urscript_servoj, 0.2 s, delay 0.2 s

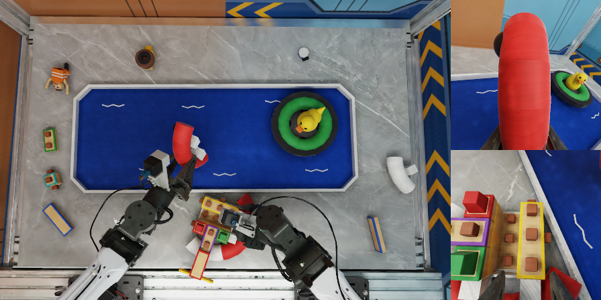R joints 42 78 35 -11 -19 -23, 205 -48 67, 21 62 -75, 95 -32 0, 46. L joints -35 86 28 42 -4 -21, 351 80 145, 84 -48 -25, -40 -86 33, 40. Camera 301 -10 860, 10 -1 -100, 1 -100 1
servoj([0.7371, 1.3536, 0.6048, -0.1854, -0.3292, -0.3963]) # right
rq_move(131) # right
servoj([-0.6046, 1.4962, 0.4973, 0.7339, -0.0695, -0.3623]) # left
rq_move(147) # left

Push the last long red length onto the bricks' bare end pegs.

servoj([0.7373, 1.3740, 0.6100, -0.1445, -0.3359, -0.3839]) # right
rq_move(255) # left
